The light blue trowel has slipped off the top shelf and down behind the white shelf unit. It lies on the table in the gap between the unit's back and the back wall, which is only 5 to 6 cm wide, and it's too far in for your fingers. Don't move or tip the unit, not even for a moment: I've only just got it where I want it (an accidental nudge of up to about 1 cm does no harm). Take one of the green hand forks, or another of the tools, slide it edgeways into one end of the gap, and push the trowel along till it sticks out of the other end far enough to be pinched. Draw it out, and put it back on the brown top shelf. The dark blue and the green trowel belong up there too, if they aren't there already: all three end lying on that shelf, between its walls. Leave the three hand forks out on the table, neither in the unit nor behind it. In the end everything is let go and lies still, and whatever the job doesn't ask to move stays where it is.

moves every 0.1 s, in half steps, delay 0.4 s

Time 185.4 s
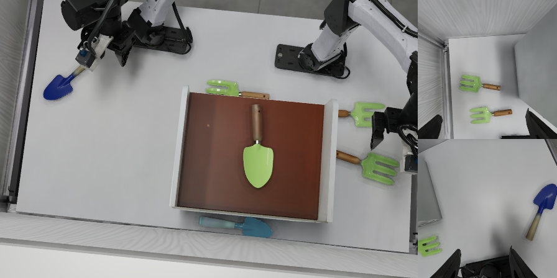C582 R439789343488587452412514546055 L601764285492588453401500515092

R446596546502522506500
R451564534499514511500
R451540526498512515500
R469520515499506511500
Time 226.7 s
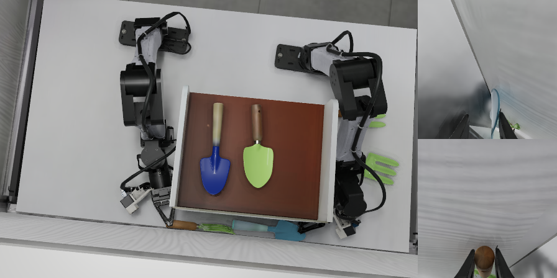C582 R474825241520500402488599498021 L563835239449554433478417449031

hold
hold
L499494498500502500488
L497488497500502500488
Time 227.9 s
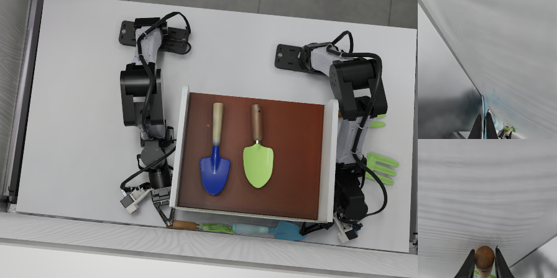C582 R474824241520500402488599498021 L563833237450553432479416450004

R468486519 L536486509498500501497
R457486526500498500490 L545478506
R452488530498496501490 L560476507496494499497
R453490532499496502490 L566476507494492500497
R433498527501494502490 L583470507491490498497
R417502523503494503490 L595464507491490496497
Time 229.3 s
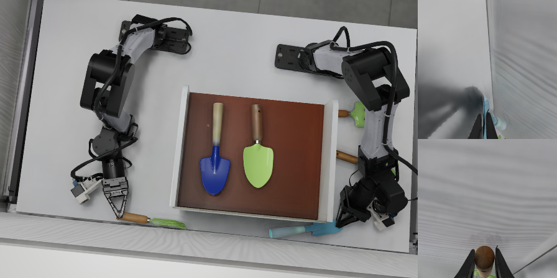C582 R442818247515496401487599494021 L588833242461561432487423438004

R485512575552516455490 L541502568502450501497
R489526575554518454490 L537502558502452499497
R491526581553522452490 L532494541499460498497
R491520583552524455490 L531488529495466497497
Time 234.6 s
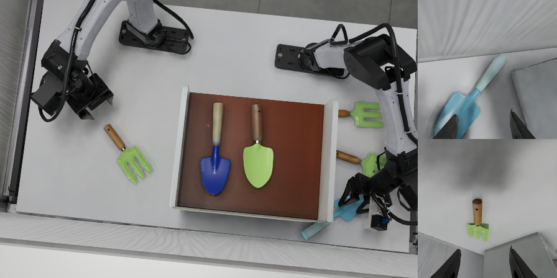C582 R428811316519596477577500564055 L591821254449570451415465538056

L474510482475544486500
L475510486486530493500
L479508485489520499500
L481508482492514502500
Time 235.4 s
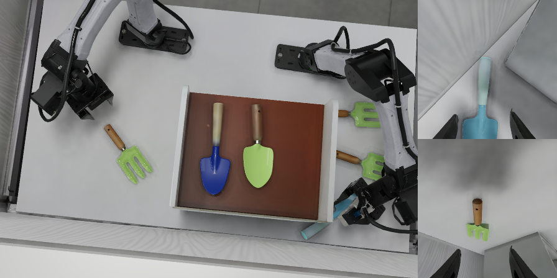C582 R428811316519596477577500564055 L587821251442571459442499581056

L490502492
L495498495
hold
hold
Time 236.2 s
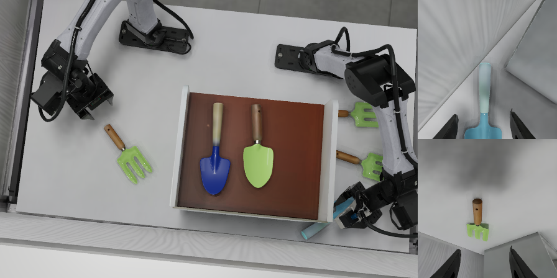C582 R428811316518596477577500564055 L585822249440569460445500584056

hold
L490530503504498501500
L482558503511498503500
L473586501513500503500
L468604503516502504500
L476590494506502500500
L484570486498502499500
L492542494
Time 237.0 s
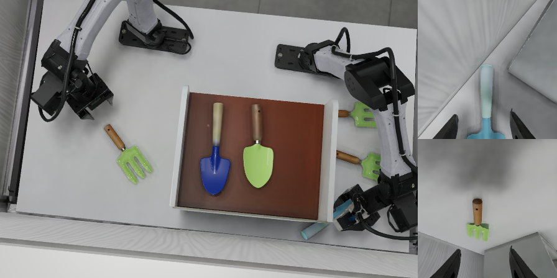C582 R428811316518596477577500564055 L584825247439569461446501584056

L496526507
L497518513506496500500
L499516513506496500500
L498516515506496500500
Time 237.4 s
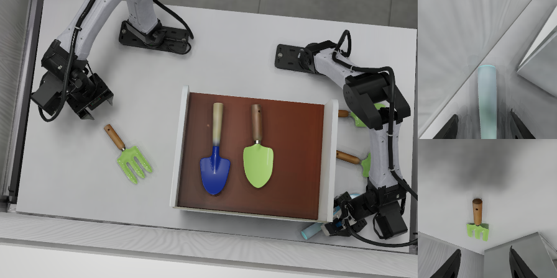C582 R428811316518596477577500564055 L580837243438569462449502586056

L498516515506498500500
L499512511
L501506504
L501504504
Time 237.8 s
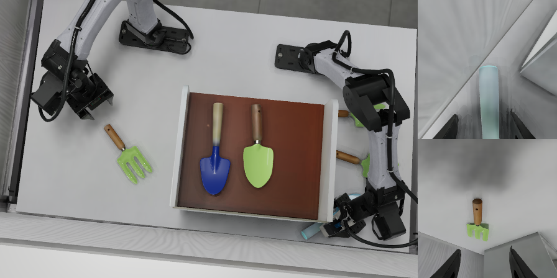C582 R428811316518596477577500564055 L580838243438569462449502586056

L501504504
hold
hold
hold
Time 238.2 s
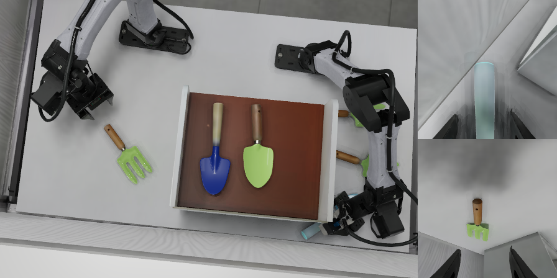C582 R428811316518596477577500564055 L579840244438569463448500585056

hold
L502498499498500501460
L502498499498500501460
L500498500498500501466
L502498499498500501480
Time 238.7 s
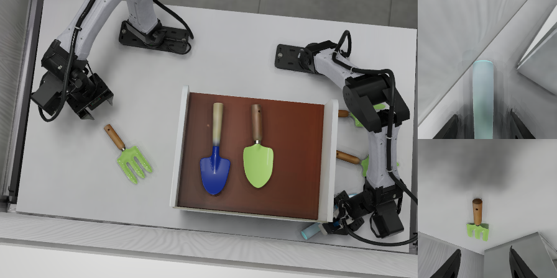C582 R428811316518596477577500564055 L579840245439570463448499585056

L500498500500500500480
L500498500500500500480
L513466501493500498490
L523434502485502498490
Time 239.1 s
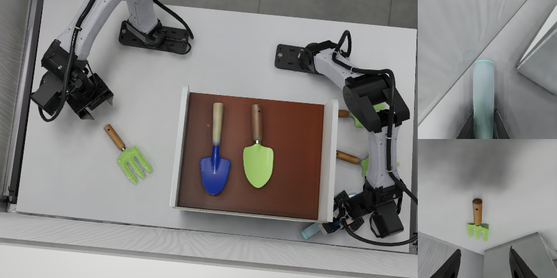C582 R428811316518596477577500564055 L579840245439570463448499585021

L528398513488500495490
L536366519488496493490
L531328514491484490490
L523308510495474489490
L517294508497466488490
L513290509497462488490
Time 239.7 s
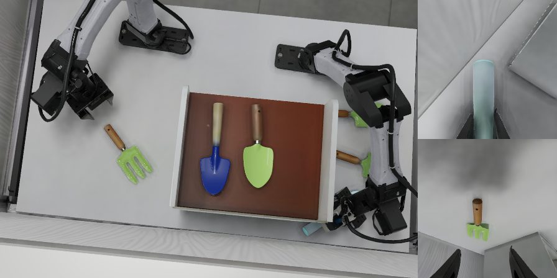C582 R428811316519596477577500564055 L580835248438570465448497585021

L510296514496458486490
L505302517494456487490
L500302523491454488490
L500302529489452489490
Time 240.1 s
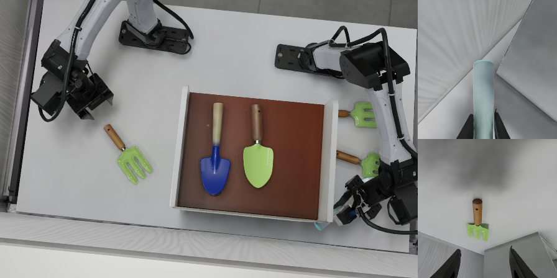C582 R428811316519596477577500564055 L582813252443573461441497581021

L497302534482452488490
L494302539478450489490
L485306545473450491490
L481308551469448494490
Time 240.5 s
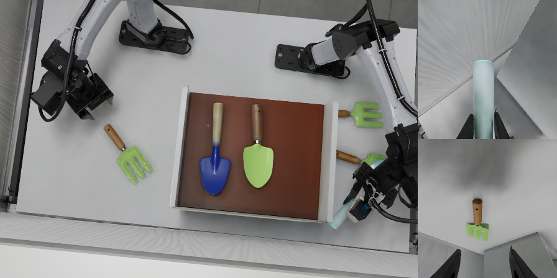C582 R428811316519596477577500564055 L582780256458576450424501566021

L458326559469442502490
L441340564470436510490
L416396566482430517490
L411442561492424523490
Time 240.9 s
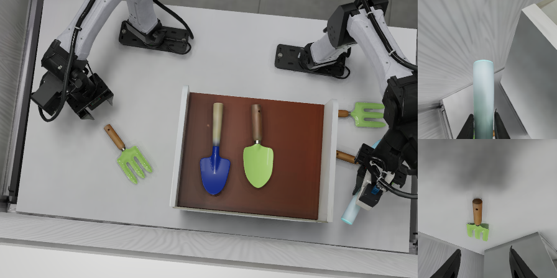C582 R428811316519596477577500564055 L578752261474572436413512548021

L426508555504416522490
L446544546507410519490
L482578526508414514490
L505584511503420510490
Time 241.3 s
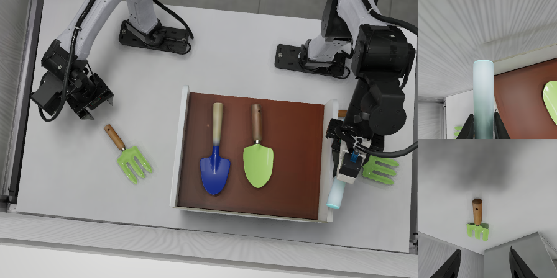C582 R428811316519596477577500564055 L559732269486564425405513529021

L522556496494436510490
L521524494486452510490
L524492498482468509490
L522480504485480504490
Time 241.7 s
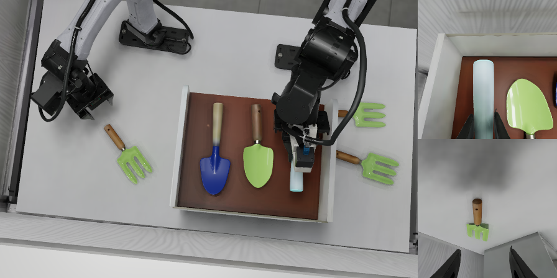C582 R428811316519596477577500564055 L543744276505573431400506500021

L521472509486488502490
L519470507488492501490
L517472508487492499490
L514474507489494499490
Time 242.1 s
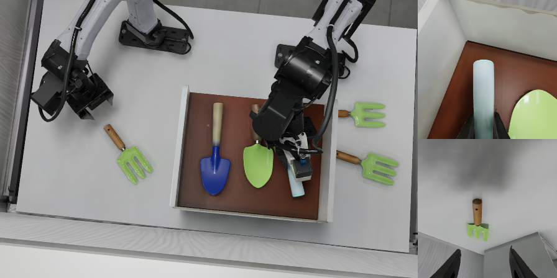C582 R428811316519596477577500564055 L543753274516574434402503479021

L512476507489494499490
L509484504494496500490
L504492501
hold
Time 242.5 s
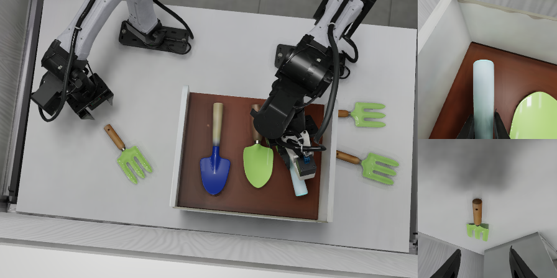C582 R428811316519596477577500564055 L544752274518572433403502476021

hold
hold
L505520503505502496490
L510540508512504492490
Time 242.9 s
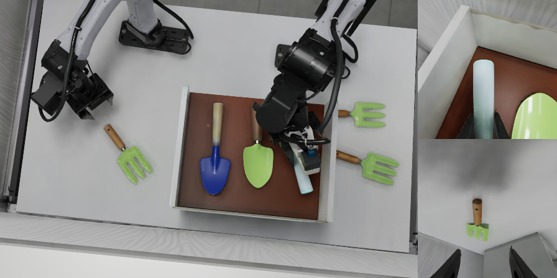C582 R428811316519596477577500564055 L546750275519570431403501474021

L512552505512502492490
L508552500507502496490
L501538489501502502490
L500522484495500504490
L503512487497500503522
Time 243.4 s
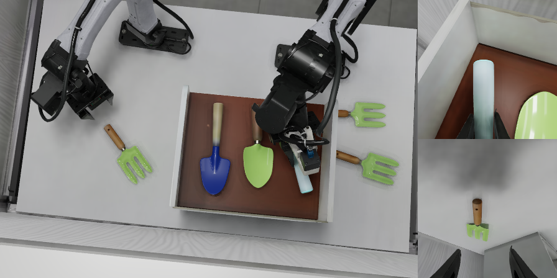C582 R428811316519596477577500564055 L546753276520571432403503474021

L507512496502500499522
L511512501504500499518
L511512501
L511512501
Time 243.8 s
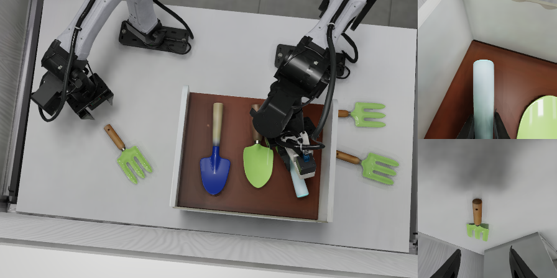C582 R428811316519596477577500564055 L545757273519569430403500474022

L508512500
L504510499
L502506499
L500504500
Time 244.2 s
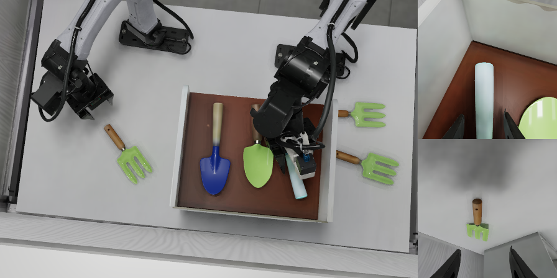C582 R428811316519596477577500564055 L545757273519568429403500474042

hold
hold
hold
hold
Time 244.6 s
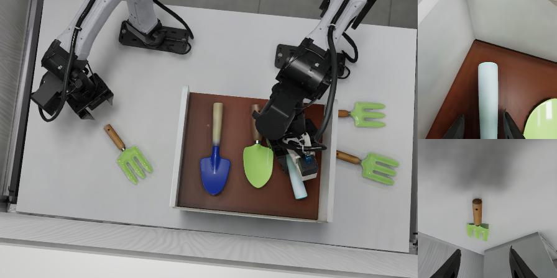C582 R428811316519596477577500564055 L546758273519569430403501474042

L495472504496498501500
L491444506492494502500
L487414520488498503500
L483404529488500501500
L501396564485518492500
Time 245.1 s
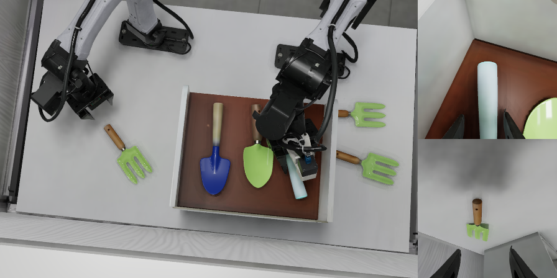C582 R428811316519596477577500564055 L546758273519570431403501474042

L518388590481534484500
L559416617486536487500
L594434632488534495500
L606464623488518508500
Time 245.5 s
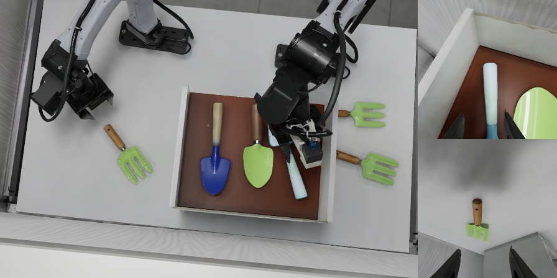C582 R428811316519596477577500564055 L546746279518568429403501476042

L599492604491508513500
L573516578497500511500
L555526566498496509500
L531532539503498503500
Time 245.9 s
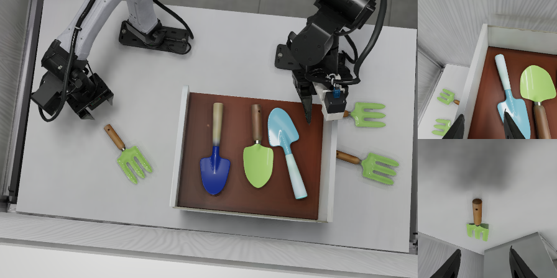C582 R428811316519596477577500564055 L557732298509561421401501490042

L517528524504500501500
L500518506504506499500
L491510496504508499500
L490502492502508499500
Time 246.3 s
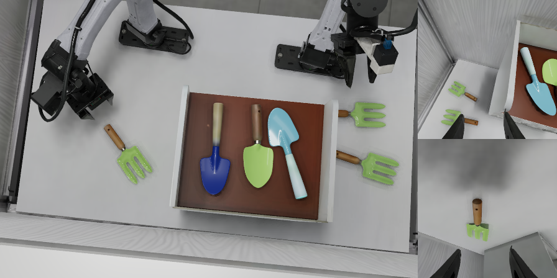C582 R428811316519596477577500564055 L575733314512556418402493481042

L492500494
L494500493
L496500493
L496500495
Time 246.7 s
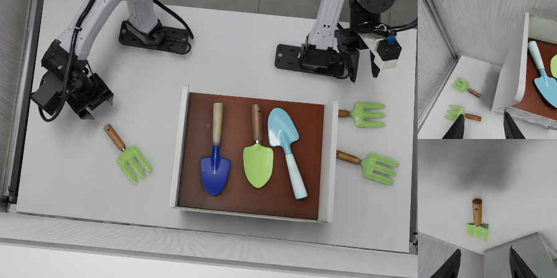C582 R428811316519596477577500564055 L577736317513557419402494481042

L496500495
L498500494
L499500496
hold
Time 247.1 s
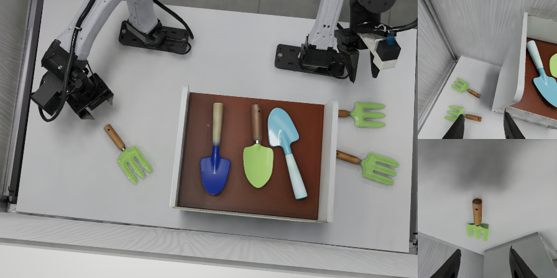C582 R428811316519596477577500564055 L577736317512557419402494482042

hold
hold
hold
hold
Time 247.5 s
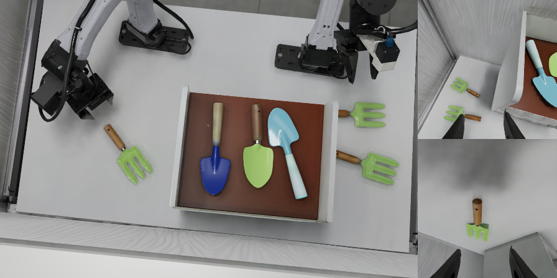C582 R428811316519596477577500564055 L576736316511558419402494483042

hold
hold
hold
hold
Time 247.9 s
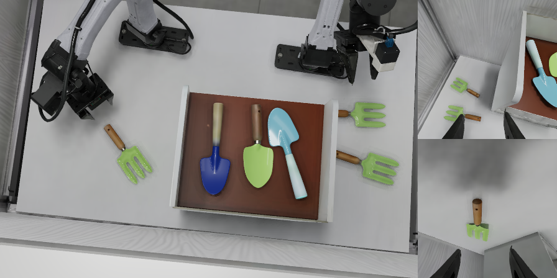C582 R428811316519596477577500564055 L576736316511558419402494483042

hold
hold
hold
hold
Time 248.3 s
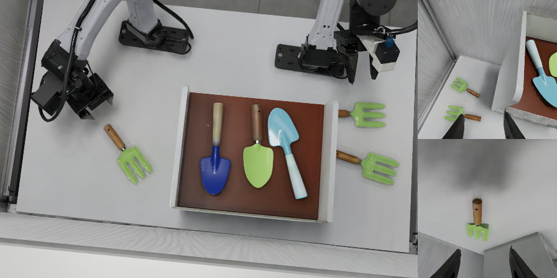C582 R428811316519596477577500564055 L576736316511558419402494483042

hold
hold
hold
hold
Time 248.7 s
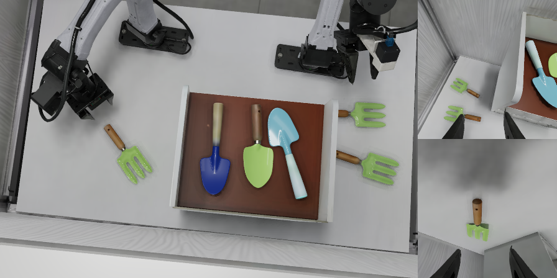C582 R428811316519596477577500564055 L576736316511558419402494483042

done
